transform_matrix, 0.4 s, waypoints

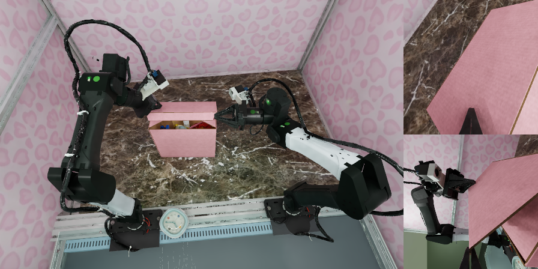R 249 -33 299, 11 99 -2, 15 -4 -99, 2. L 316 165 296, 28 -58 -76, -90 -43 -1, 0. Camera -164 39 869, 52 -2 -85, -8 -100 -3
right matrix: 0.982 0.151 0.111 0.249 -0.106 -0.039 0.994 -0.033 0.154 -0.988 -0.023 0.299; gripper: 0.002
left matrix: 0.322 -0.903 0.284 0.316 -0.690 -0.429 -0.583 0.165 0.648 -0.009 -0.761 0.296; gripper: 0.000

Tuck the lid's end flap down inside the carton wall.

right matrix: 0.804 0.585 0.106 0.247 -0.077 -0.074 0.994 -0.033 0.590 -0.807 -0.014 0.291; gripper: 0.000
left matrix: 0.329 -0.904 0.272 0.314 -0.692 -0.426 -0.582 0.165 0.643 0.003 -0.766 0.295
